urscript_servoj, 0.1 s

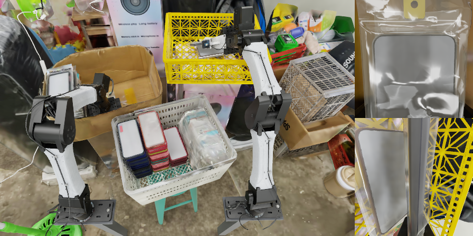R joints 6 130 143 -48 -5 -94, 608 -233 981, 80 17 -58, 56 12 82, 14. L joints -5 114 77 -34 -7 -22, 439 292 715, 33 10 -94, 30 -95 0, 93. Camera -170 -26 1528, 57 -1 -82, -2 -100 0
servoj([0.1008, 2.2660, 2.4910, -0.8444, -0.0867, -1.6469]) # right
rq_move(218) # right
servoj([-0.0899, 1.9983, 1.3503, -0.5980, -0.1280, -0.3820]) # left
rq_move(3) # left

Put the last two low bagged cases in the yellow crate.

rq_move(149) # right
servoj([-0.0899, 1.9986, 1.3503, -0.5969, -0.1295, -0.3822]) # left
rq_move(64) # left
